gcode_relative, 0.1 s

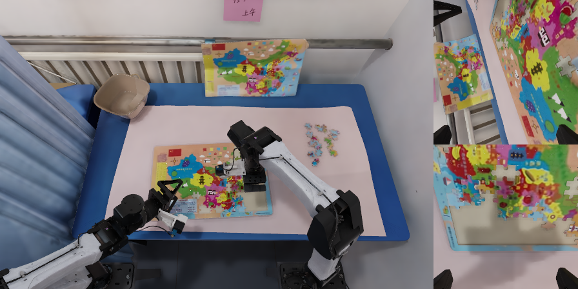R 299 -151 126, 0 -3 -100, 100 5 0, 94. L 250 97 124, 64 -64 -43, -30 30 -90, 94. Camera 24 -48 904, 45 1 -89, 0 -100 -2

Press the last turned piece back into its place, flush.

T1 G91 G1 X0.3 Y0.2 Z0.2 A0.0 B0.0 C0.0 S94.6
T2 G91 G1 X0.0 Y0.0 Z0.0 A0.0 B0.0 C0.0 S94.5
